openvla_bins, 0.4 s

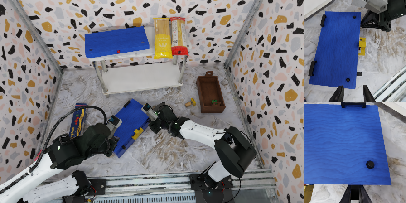R -13 100 950, -54 0 84, 64 -65 41, 12. L -158 152 756, 36 -4 93, 83 46 -30, 29. Camera 949, 0 -53 -85

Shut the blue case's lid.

128 130 129 128 128 128 22 128 128 128 128 128 128 80
